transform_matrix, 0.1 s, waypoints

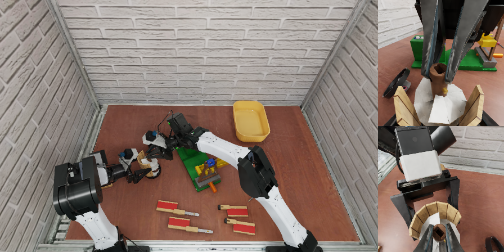R 345 228 138, -17 87 -46, 98 20 0, 18. L 333 253 88, 48 -84 -23, -87 -49 -1, 71. Camera -131 70 901, 63 0 -77, 0 -100 0
right matrix: -0.090 0.981 -0.174 0.345 0.448 0.196 0.872 0.228 0.889 0.001 -0.457 0.138; gripper: 0.018
left matrix: 0.104 -0.869 0.484 0.333 -0.210 -0.494 -0.843 0.253 0.972 -0.014 -0.234 0.088; gripper: 0.071

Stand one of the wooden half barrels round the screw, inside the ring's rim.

right matrix: -0.086 0.982 -0.171 0.345 0.452 0.191 0.871 0.229 0.888 -0.003 -0.460 0.137; gripper: 0.000
left matrix: 0.115 -0.867 0.485 0.336 -0.194 -0.498 -0.845 0.248 0.974 0.003 -0.225 0.088; gripper: 0.030
